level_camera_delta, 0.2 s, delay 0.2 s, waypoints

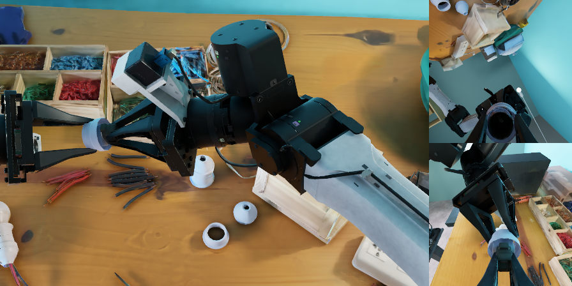R -94 511 345, -94 34 6, 10 8 99, 14. L -137 522 347, 93 28 26, -10 -47 88, 32. Camera 792, 3 84 55, 100 -4 0

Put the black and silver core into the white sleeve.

R497500501501499501486 L501500500501501501490
